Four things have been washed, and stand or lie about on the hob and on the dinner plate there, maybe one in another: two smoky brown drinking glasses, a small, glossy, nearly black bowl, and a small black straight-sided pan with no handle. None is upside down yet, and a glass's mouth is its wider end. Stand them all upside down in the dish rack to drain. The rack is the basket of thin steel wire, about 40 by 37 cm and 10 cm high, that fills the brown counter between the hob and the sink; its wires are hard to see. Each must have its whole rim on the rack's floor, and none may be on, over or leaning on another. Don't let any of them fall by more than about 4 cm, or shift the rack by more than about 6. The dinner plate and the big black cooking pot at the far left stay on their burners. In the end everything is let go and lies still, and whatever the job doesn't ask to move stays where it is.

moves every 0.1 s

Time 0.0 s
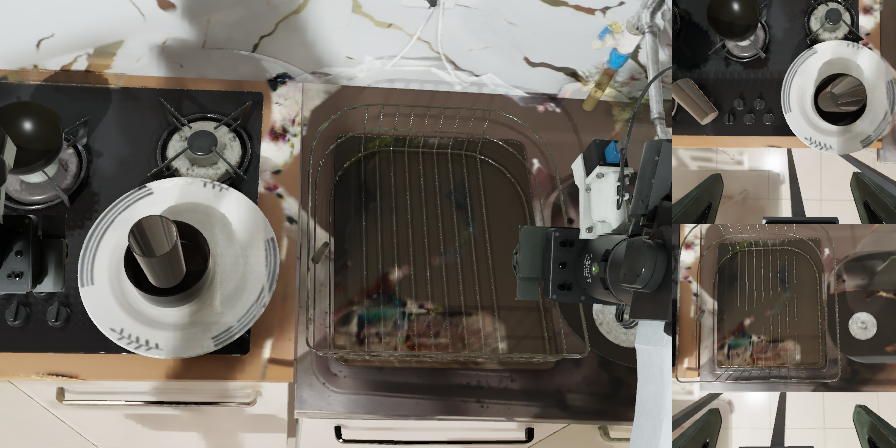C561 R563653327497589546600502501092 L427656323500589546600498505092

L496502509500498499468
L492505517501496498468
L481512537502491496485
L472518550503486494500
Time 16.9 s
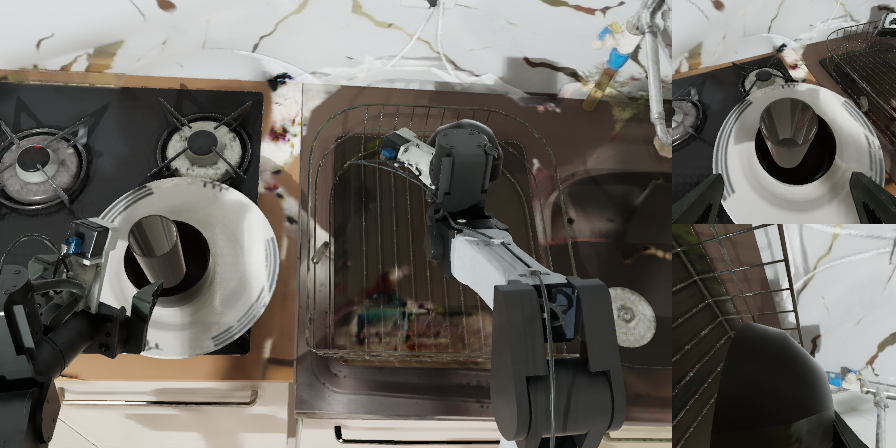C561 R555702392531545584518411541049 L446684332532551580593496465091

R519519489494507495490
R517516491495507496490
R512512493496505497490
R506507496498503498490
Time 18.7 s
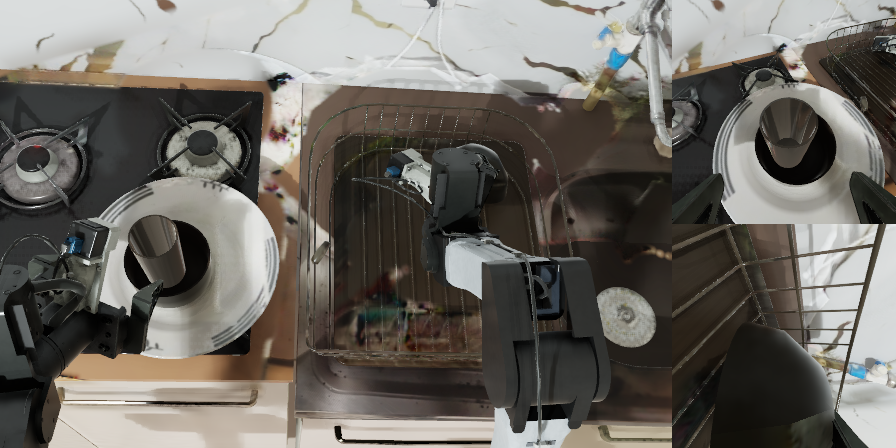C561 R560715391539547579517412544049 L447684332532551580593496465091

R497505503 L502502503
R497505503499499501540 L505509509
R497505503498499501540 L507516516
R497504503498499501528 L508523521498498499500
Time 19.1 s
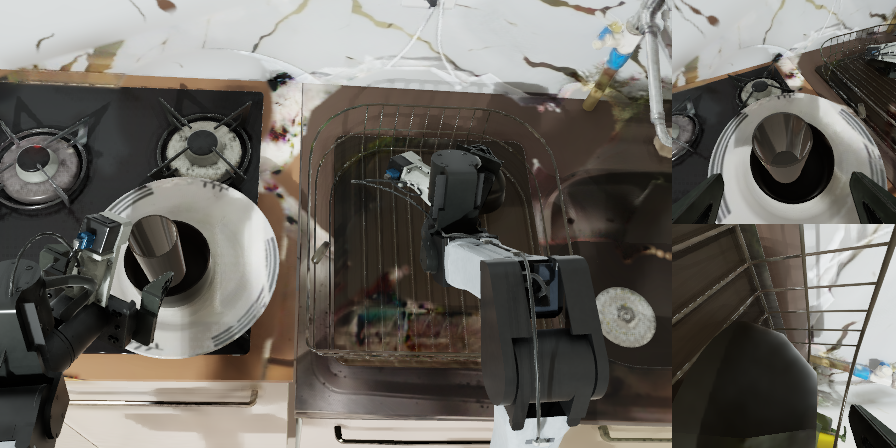C561 R560717391540548578517413546088 L450685336535547581592499461091

R497499505498499502505 L507528523496497498500
R496495505498499503500 L505527523495496498500
R495495503498499504500 L504521522496495499500
R493498495495500506500 L502517518496495499500
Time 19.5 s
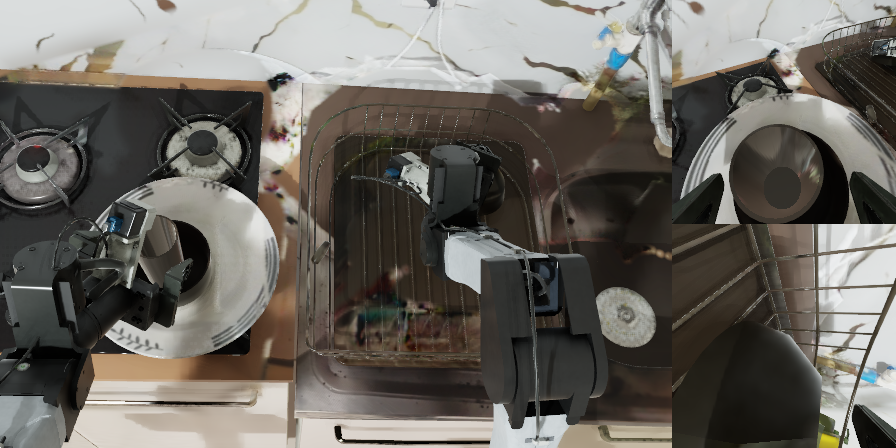C561 R560718391540552575517415550091 L454692343536548580592498460091

R491499489493500507500 L501514516497495499500
R489497485493500508500 L498508512498495499500
R488497480492499508500 L497504507498495499500
R485497478493499507500 L496501505499496499500
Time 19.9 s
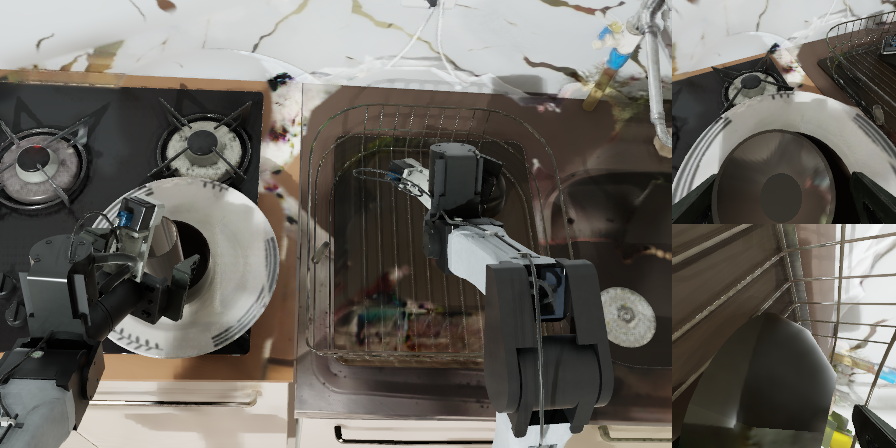C561 R560719387539562569522422558091 L455695346535549579592497461091

R482496477494498507500 L496500505499496499500
R480487476497498506500 L496500504499496499500
R479479474498498505500 L496501504499496499500
R481463477501498505500 L497499503499497500460
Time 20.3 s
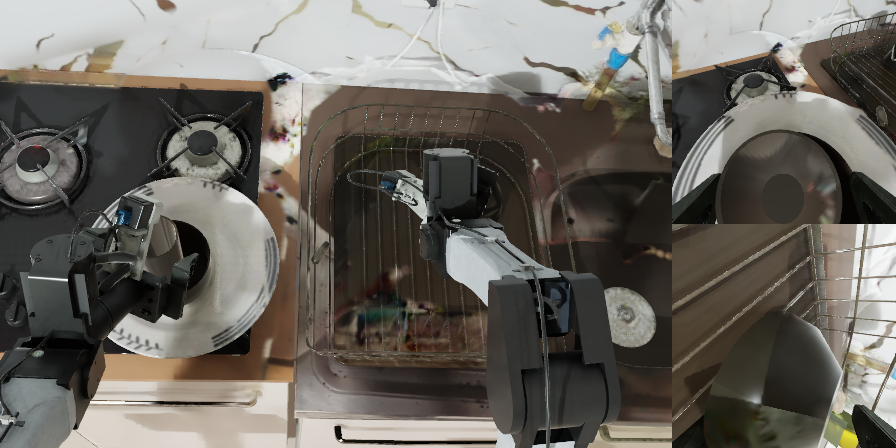C561 R556718380536568564525427564091 L454696346534550580593496463081

R483450482504499506500 L498499503500498500460
R480451486510502512500 L499497502500499500472
R474457490515504517500 L499498502500500500484
R467470489518506525500 L500496502500500500484
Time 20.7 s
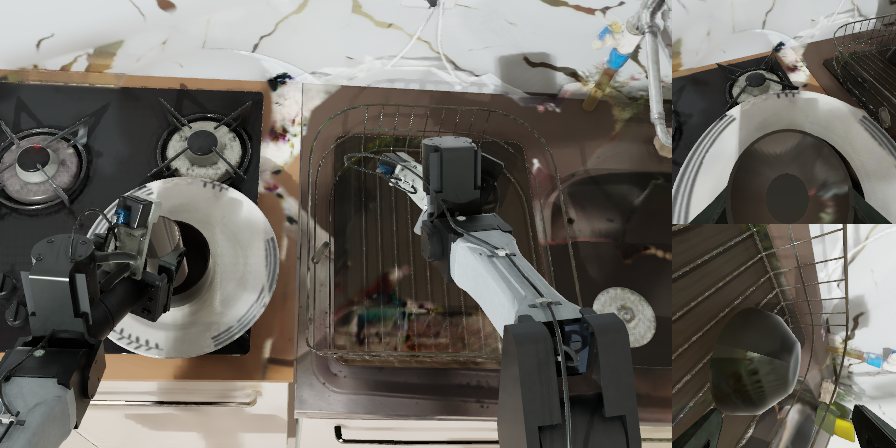C561 R551703378532563570533423554091 L454696346533550580593496464058

R464481486518506531500 L500495502500500500484
R463489482517506536500 L500489502
R463490481516506538500 L500482502
R462488479515505540500 L500469502
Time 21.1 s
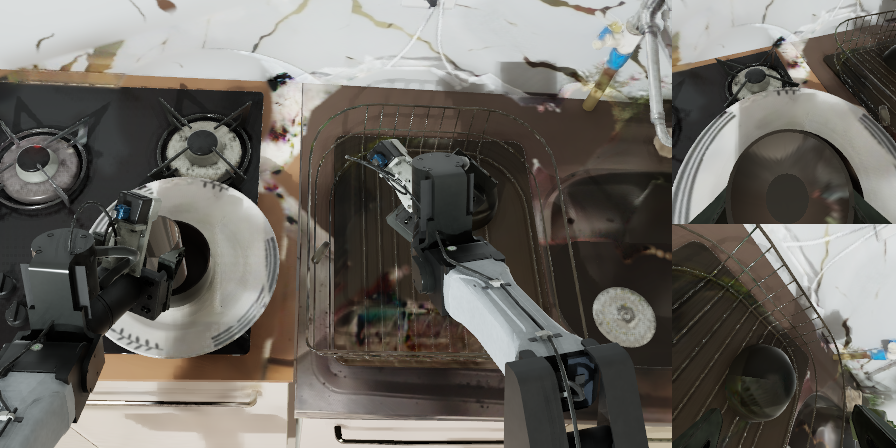C561 R542697376519554582560428534091 L453696346532554578593494465058

R462487479514504541500 L500456503504501500490
R463487477513502542500 L502440505507501498490
R463488475511501542500 L503429508508501497490
R464489472509499543500 L510434511505500489490
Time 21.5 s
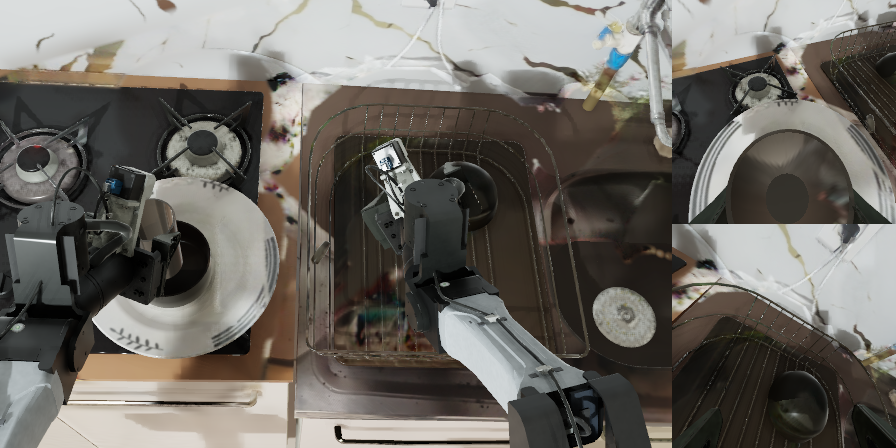C561 R533690371504542591585452519091 L453683347532555577594492466058

R464488472508498543500 L517442514501500481490
R466487470506497543500 L526460515495501472490
R466488469505495544500 L532475516489501466490
R467488467503494544500 L535484514485502462490
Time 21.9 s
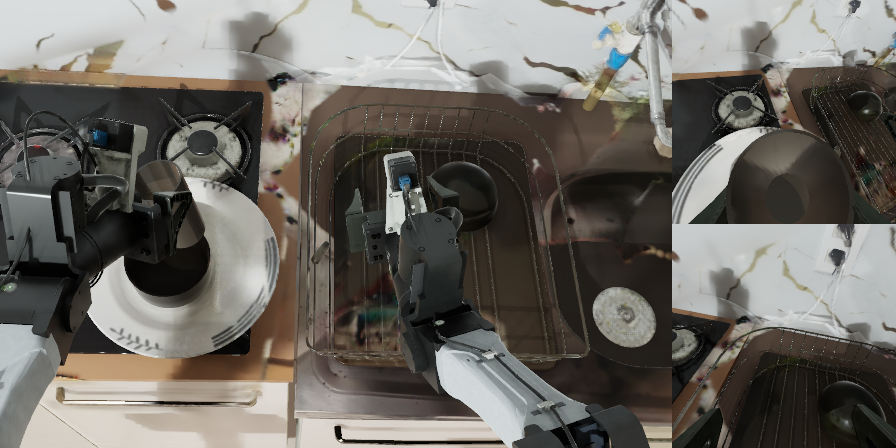C561 R525684365488528595598488516091 L459674353543552574590468471058

R468489466501492543500 L536484513483502461490
R469489464500490543500 L535483513482502461490
R471488463500489543500 L536482512481503461490
R472490462497487542500 L535485510479503462490
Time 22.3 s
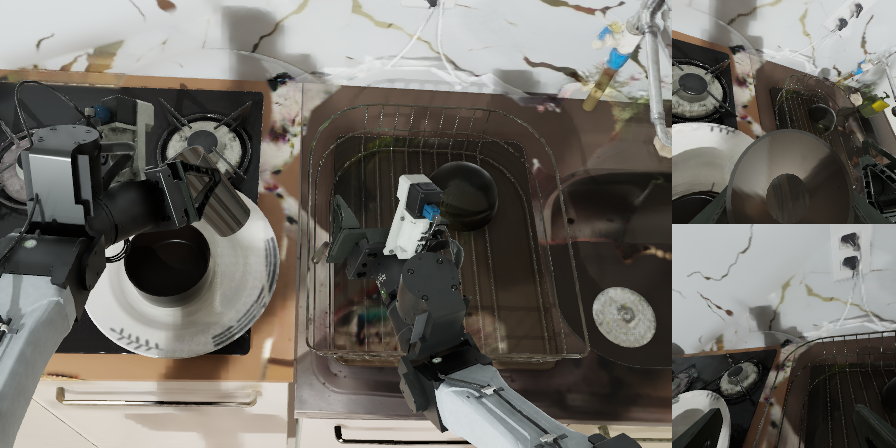C561 R519677356472512595593528523091 L469675358559549564572433484058

R472491461495485542500 L535486508478504463490
R472490463495484540500 L534488506476504465490
R472491465494483539500 L533488505475505465490
R476496473493485530500 L531489504473505467490
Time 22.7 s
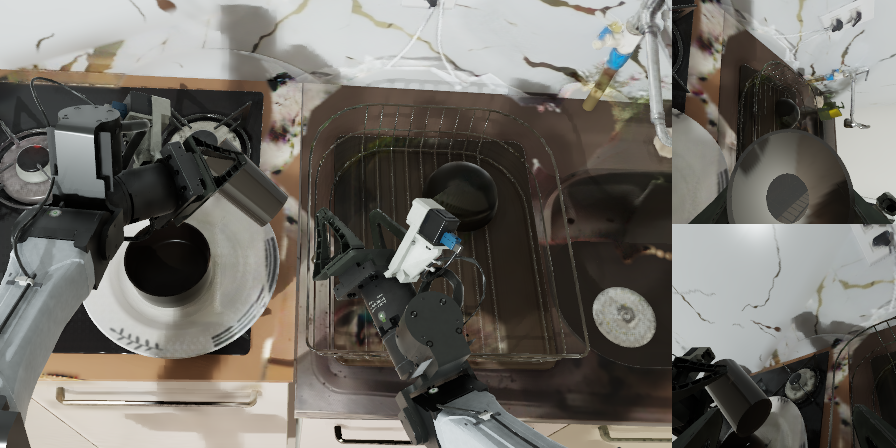C561 R513672348459496591571561535091 L478677362573542553547412506058

R480500480492487523500 L530491502471506468490
R486504486493491514500 L529492501470507469490
R491509488494493507500 L528493500469508470490
R494511490495495503500 L525493498471508473490
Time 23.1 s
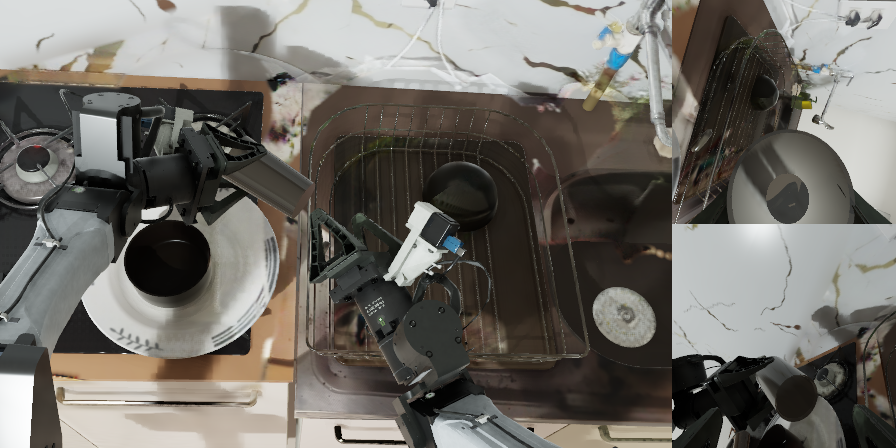C561 R510670346455491589558572537091 L484679364584536541524408531058

R494511491497496501500 L522493496472508476490
R495511491497496500500 L516489494480508482490
R495512491497496499500 L512486494488507486490
R496510493497497499500 L508484494495506490490
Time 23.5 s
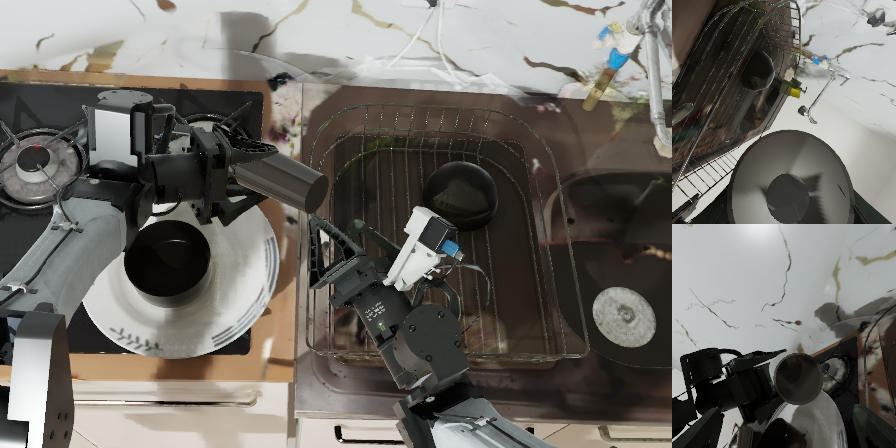C561 R509671345453493588557574537091 L489681365590530531509416554058

R497505495 L506484494499506493490
R498502497 L505487494500505495490
L504488495502505496490
L504488496502505496490
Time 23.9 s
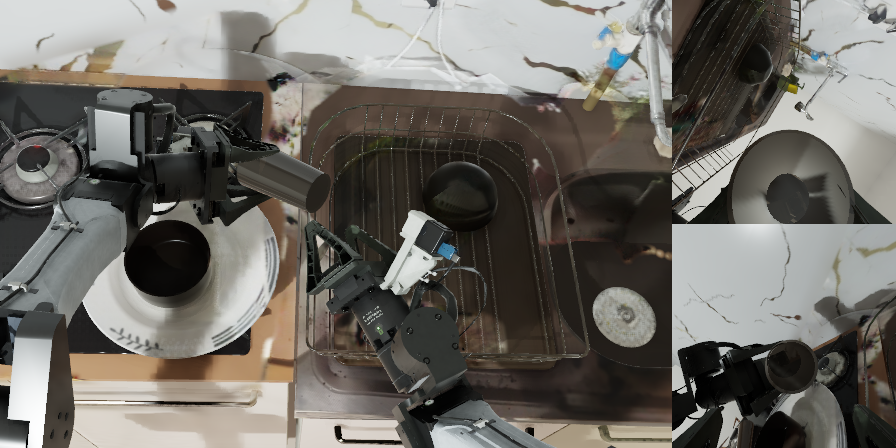C561 R509673344451494587557574536091 L490680364592527529507417555058

R501498500 L503489497502504497490
R501498500 L502492498502503498490
R501498500 L501496499
hold
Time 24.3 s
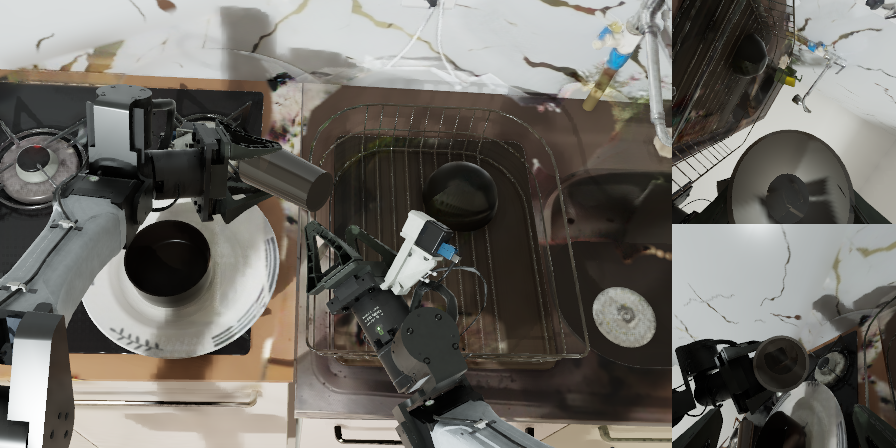C561 R509673344451494587556574536091 L490677363593525526507416554058

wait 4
R498498505
R495497509
R489494519500500499500
R483491529499500498500
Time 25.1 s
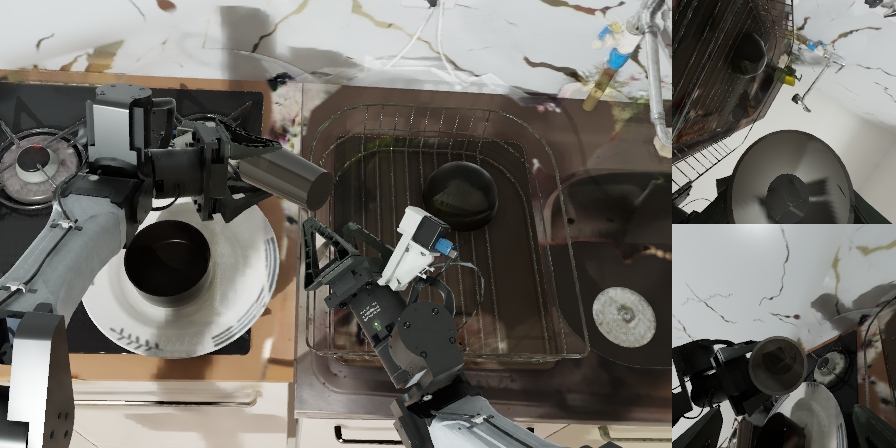C561 R507673347451496587557574535091 L490677363593524526507416554059

R481489532
R481489531
R483493527
R485496524
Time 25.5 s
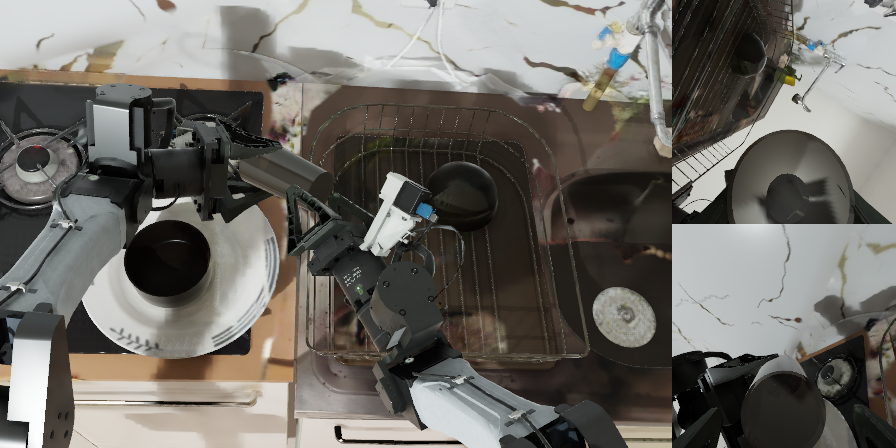C561 R503671354451496587557574535091 L490677363593524526507416554059

R489496516
R492497511
R494497508
R495497508
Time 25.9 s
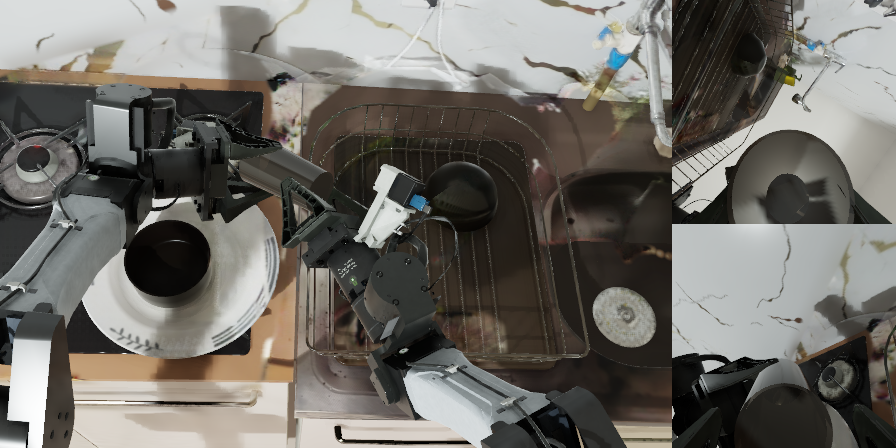C561 R502671357451497587557574535091 L490677363593524526507416553059

R495496507
R496496507
R497498505501500500460
R498500503501500500460
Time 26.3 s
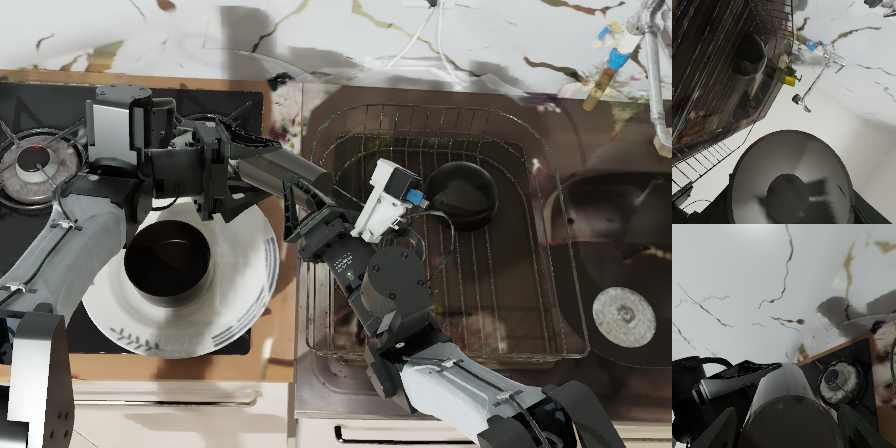C561 R500670358451496587557574536062 L490677363593525526507416553059

R499500502501500499466
R500499501501500499484
R500499501501500500485
R500499501501500500485
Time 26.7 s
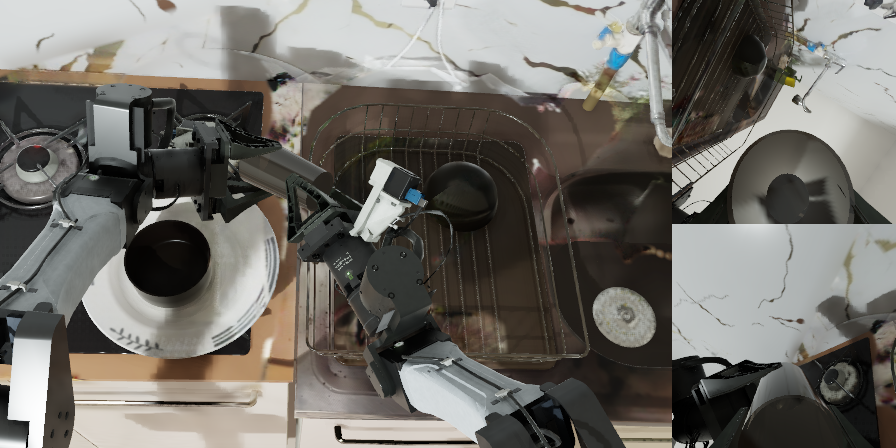C561 R500670358451496587557574536053 L490677364593525527507416553059

R500499501501500500485
hold
hold
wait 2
L501500499500500500535
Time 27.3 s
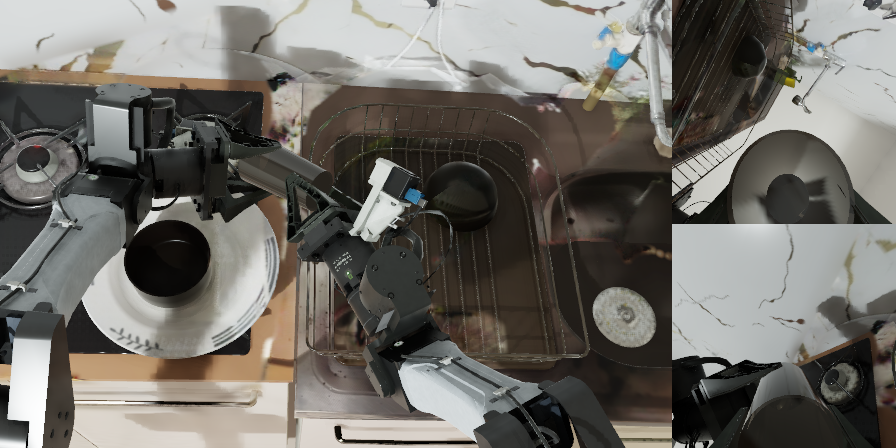C561 R500671359451496587557574536053 L490677364593525527507416553065

L501500499500500500535
R501498500 L500500498499500500521
R501494499 L500500499
R501494499
R501494499
R501495499 L494498497
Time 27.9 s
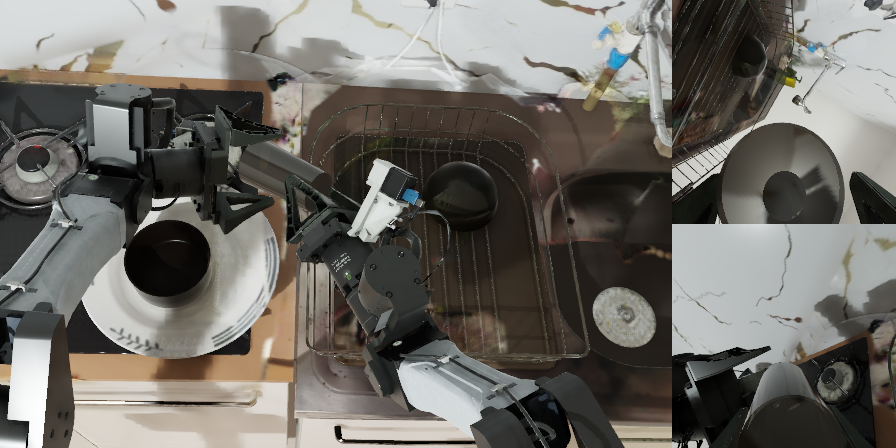C561 R500672359450497587558573536053 L490678363593525526507416554091

R501495499 L487497495
R501495499 L472491493
R501495499 L458483491505500500500
R501495499 L450474494510499504500
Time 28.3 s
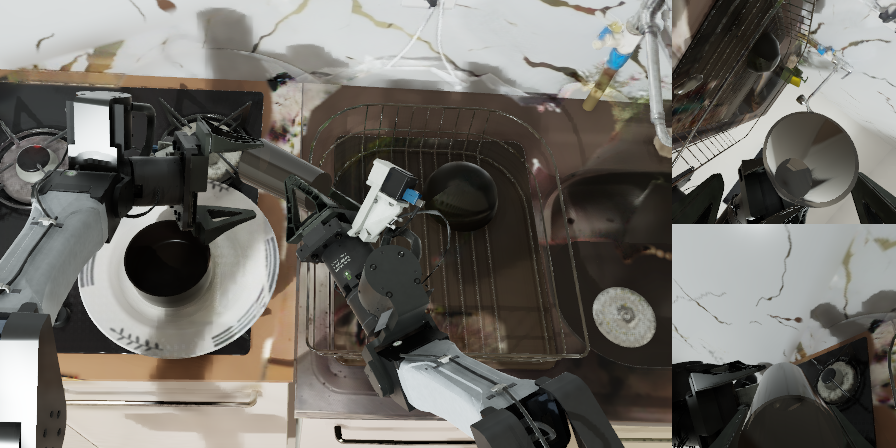C561 R500672359450497587558573536053 L482679360593528524507423564091

R501495499 L452468496515499509500
R508494502500501499490 L462472493520500519468
R515494505499502497490 L468481490522501528468
R533498516495506490490 L473494485522502537486
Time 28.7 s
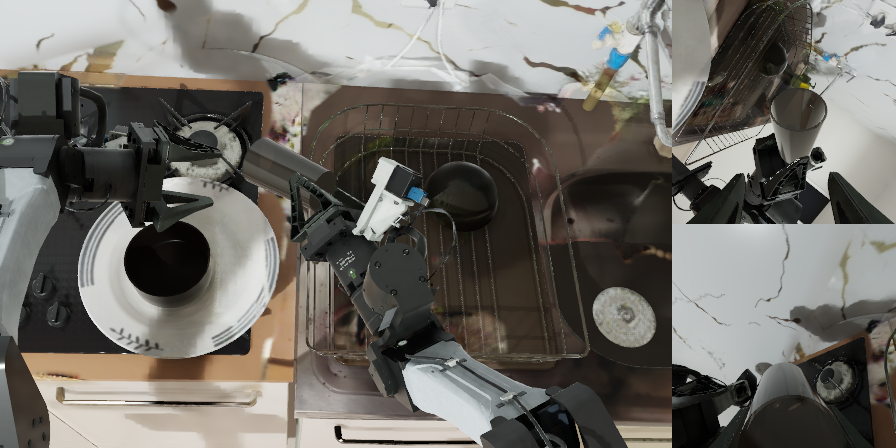C561 R501671359451498587558574534053 L473672356589538525516423561060

R549500525492509483490 L472505483521502542500
R558506529490511477490 L470513481518503545500
R558508527489510473490 L468517478514504546500
R556515521486508470490 L467520476512506547500
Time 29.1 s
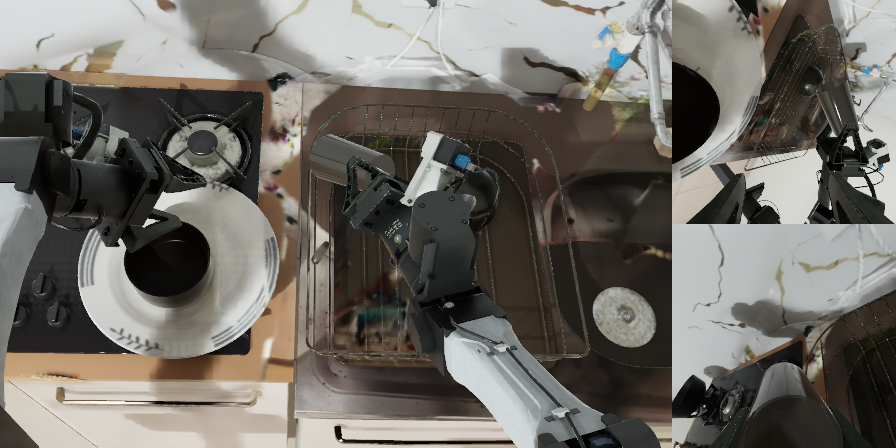C561 R522676368467529590578562508053 L465673347567568530551429548060

R556518516485506469490 L464521476510507547500
R557518509484503469490 L459524474508507547500
R557520505482502469490 L456529472505507547500
R557525497479500470490 L452534475503506547500
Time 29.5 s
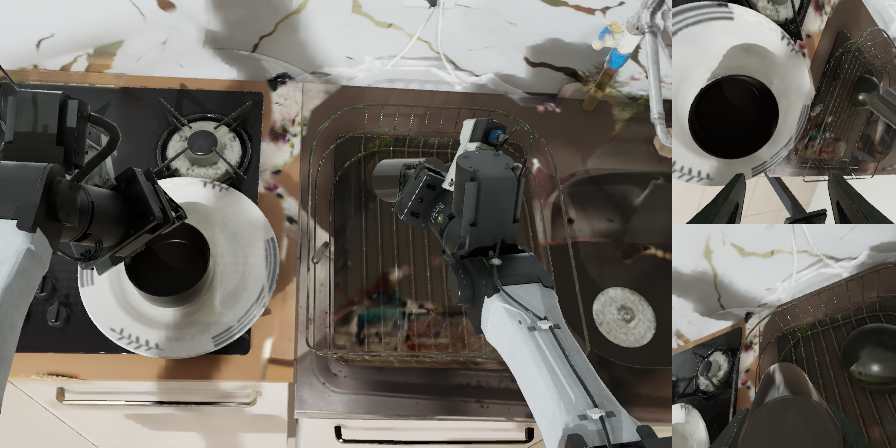C561 R539682369483557581592538492053 L457677339537586534579452537060

R558530493476499470490 L450537478502506547500
R557536485473497471490 L455538485501505540500
R556537480472495472490 L460538491501504534500
R547536480476493477490 L469528494500502524500
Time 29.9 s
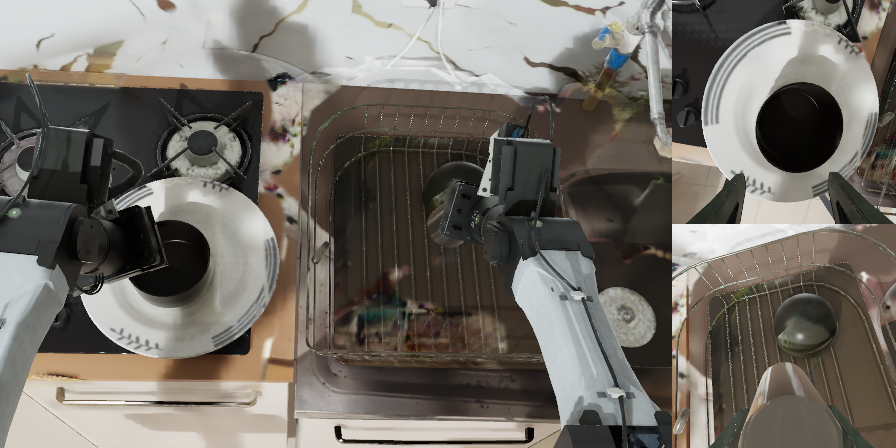C561 R553689363498579562598514486053 L448686336511592536592477531060

R539535482479493481490 L478519494498501517500
R525527489486494487490 L485510495499501511500
R514519495491496491490 L489508496499501508500
R509513498494497494490 L490508495499500506500
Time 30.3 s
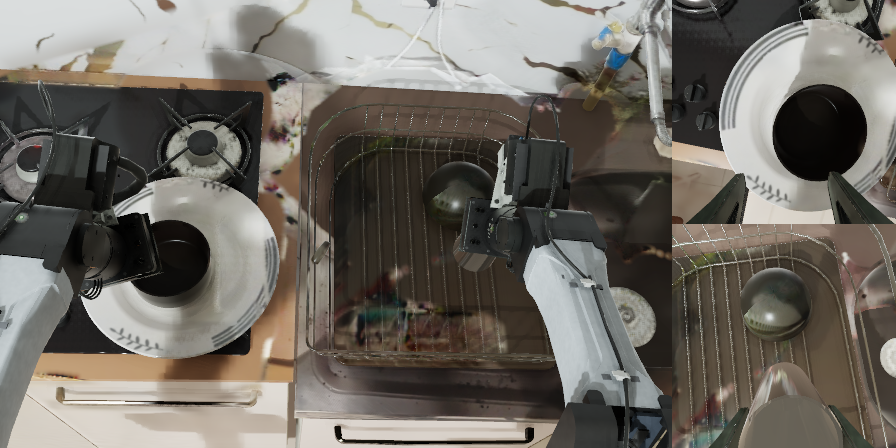C561 R561695359506586550600499490053 L445688336503593536594485530060

R507512498495498496490 L491508495499500506500
R507514498495499497490 L491508495499500506500
R506514498494500497490 L491508494499500506500
R506512498495500498490 L493506496499500504500
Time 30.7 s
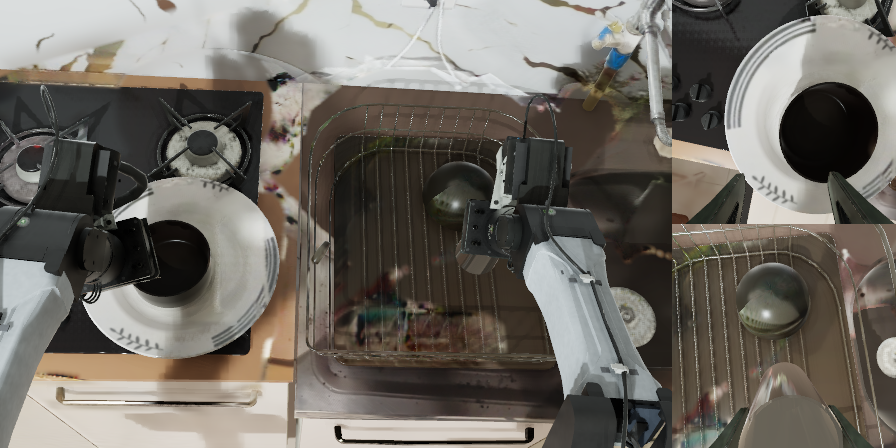C561 R561697359507588548600497492053 L444690335500593536595489530060

R504507499497500498490 L496503498
R503501500 L498501499
hold
hold
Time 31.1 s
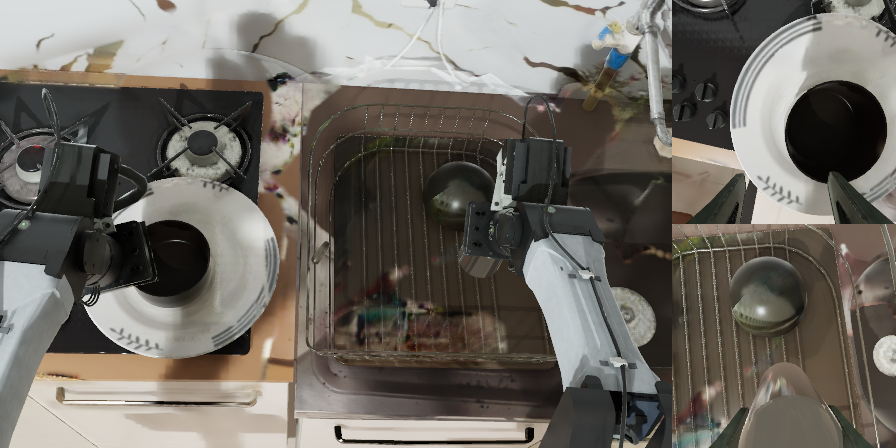C561 R562698359508588546600495492053 L443690335498593535595491530060

hold
hold
R500506501500500501490 L500505502
R502509502501500501490 L500510505501500500500
R502517502502500502490 L500520507
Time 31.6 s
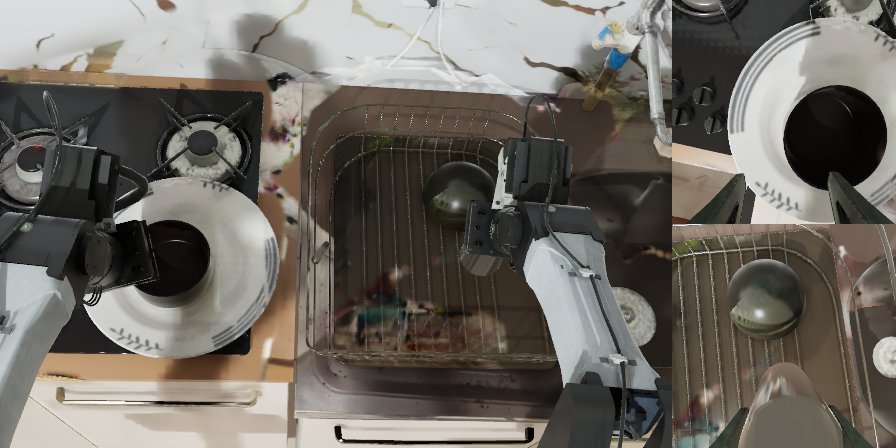C561 R563698361508587548599495491053 L443692336498593538595490530060

R502526500 L500528509501500501500
R499533494498500502490 L499533509
R496534491496499502490 L499535507497500501500
R495525491496499502490 L499532506495500500500
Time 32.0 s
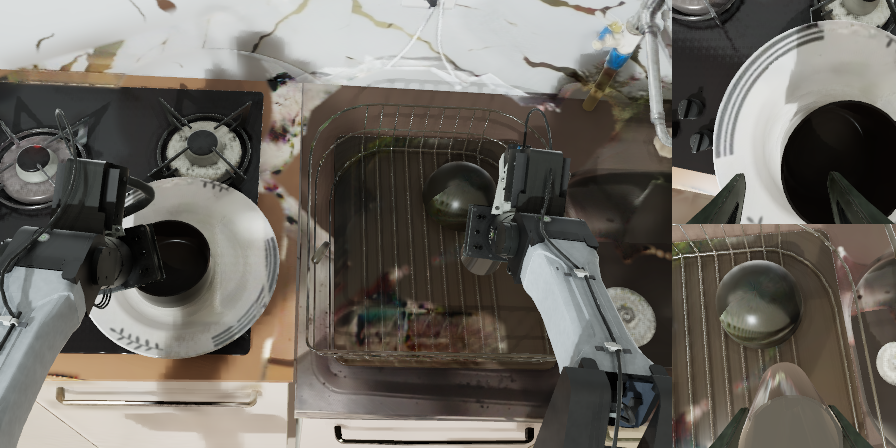C561 R565704362509586549599495490053 L443700340498591541595489529060

R495517492497499502490 L499527505496500500500
R495513493498499502490 L499519503497500500500
R495512493498499502490 L499513500497500500500
R495512492498499502531 L499509500497500500500
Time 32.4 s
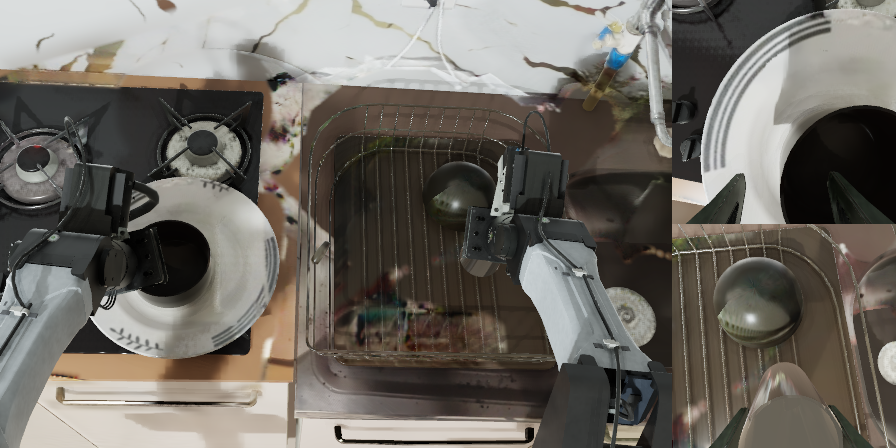C561 R565705362509586549599495490058 L443704341498591540595489529060

R495512492498499502531 L499508500497500500500
R495510493498499502519 L499508500497500500500
R496506495 L499506500
R497503497 L500503501
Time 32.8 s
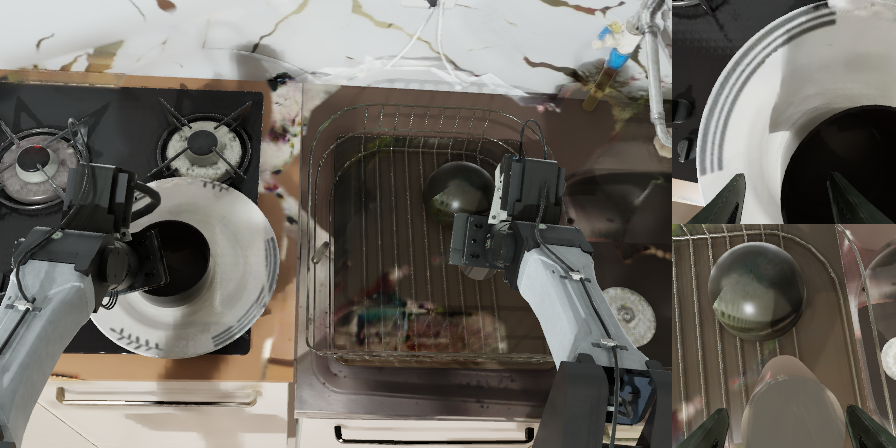C561 R564708360509587548599495490082 L443706341498592538595490529060

R498501499
R498499499 L500500501500500500460
R499498500 L500499501500500500460
R499489497 L500499501500500500462
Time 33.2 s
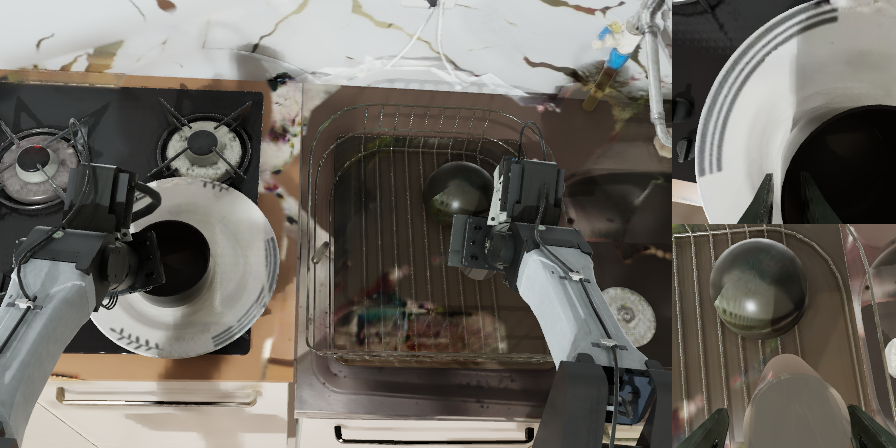C561 R564708360508588548599496491082 L443706341498593538595491529021

R499479494 L500499501500500499479
R492461493501499503500 L500498501500500499494
R486443499505497506500 L501498501501499499493
R467434512510493515510 L500497501501499499493
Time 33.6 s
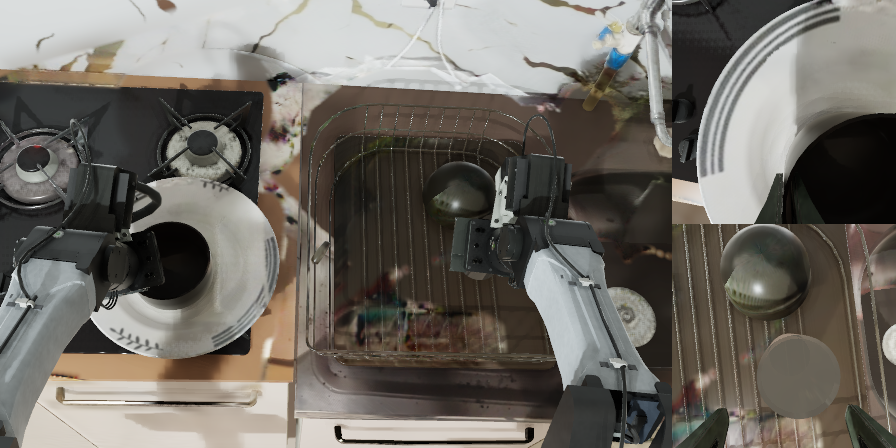C561 R562701355503590544600500492084 L443706341497593537595492529008

R449436518512490523510 L500496501
R433446515509486531505 L503488504502499498493
R424452510507483535500 L506479506503499497493
R422452504505481537500 L523470519510500490493
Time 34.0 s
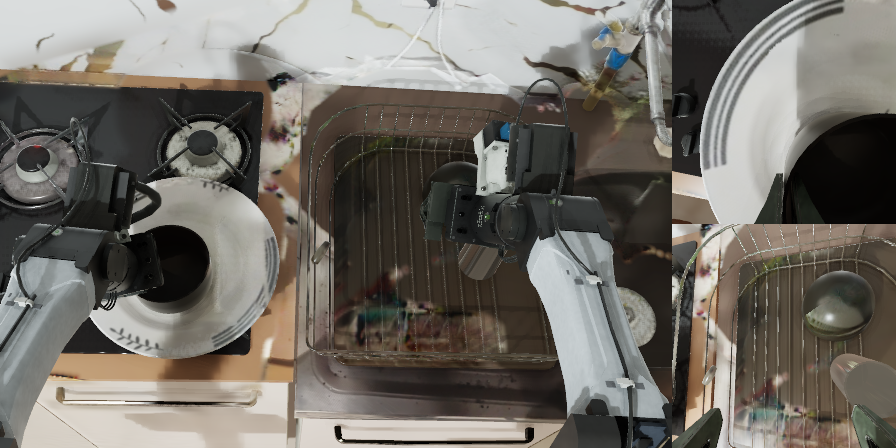C561 R545687360473582550596527506091 L443706340497593536595492529008

R422452498503480538500 L540462535518501483493
R424450492501479538500 L559457542524503475493
R427450487499478538500 L573455540525506469493
R436452485498478535500 L578453530522508466493
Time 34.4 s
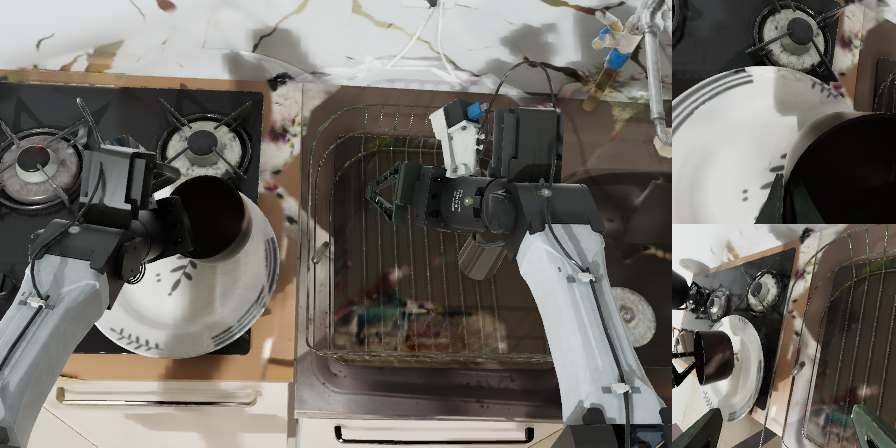C561 R524674358437565543577558524091 L458696354517580558592466520008

R444456484497479532500 L579453520518510465493
R461467488498485523500 L567461507512510470493
R473476492498490515500 L554469499508510475493
R484484497499494509500 L534482494502507483493
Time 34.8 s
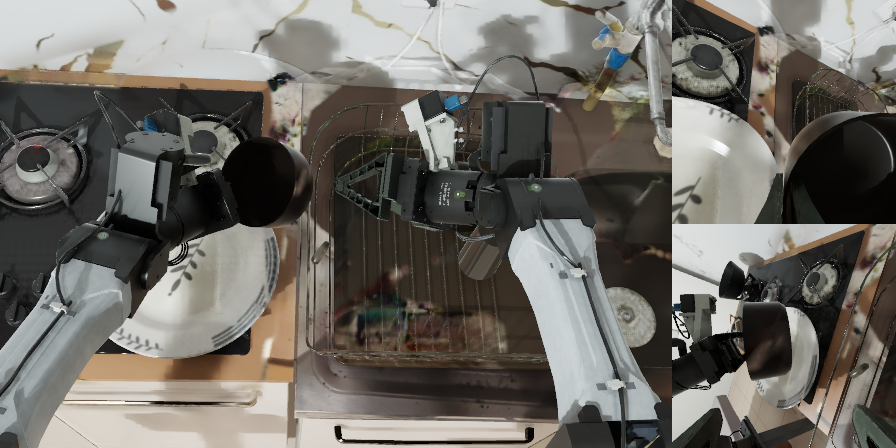C561 R515667355421551533560573532091 L475686360540562567582442505008

R489488500500496505500 L520488493500504489493
R492490502501497503500 L513491494500502493493
R493491503501498502500 L511491495501502494493
R493492503501498502500 L511491495501502495493
